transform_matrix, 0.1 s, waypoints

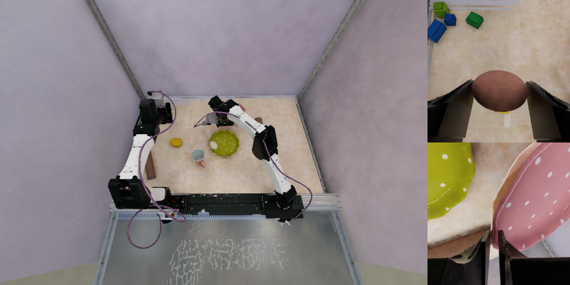R 444 -51 121, 37 -7 -92, 93 1 37, 7. L 397 306 270, 89 -1 -45, -1 -100 0, 58. Camera -167 25 965, 49 3 -87, 1 -100 -3
right matrix: 0.016 0.927 0.374 0.444 0.997 0.011 -0.072 -0.051 -0.071 0.374 -0.925 0.121; gripper: 0.007
left matrix: 0.451 -0.009 0.893 0.397 -0.001 -1.000 -0.009 0.306 0.893 0.003 -0.451 0.270; gripper: 0.058

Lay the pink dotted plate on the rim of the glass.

right matrix: 0.115 0.859 0.499 0.462 0.993 -0.091 -0.072 -0.063 -0.017 0.504 -0.864 0.139; gripper: 0.000
left matrix: 0.449 -0.014 0.894 0.398 -0.004 -1.000 -0.014 0.305 0.894 0.003 -0.449 0.269; gripper: 0.051
